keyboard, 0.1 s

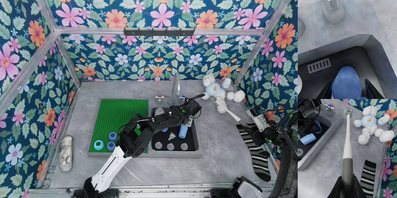R 438 615 352, -21 67 71, 87 -20 44, 19. L 202 799 511, 18 82 54, 94 1 -33, 52. Camera 856, 1 77 63, 100 -1 0

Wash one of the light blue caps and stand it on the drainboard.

R> x19
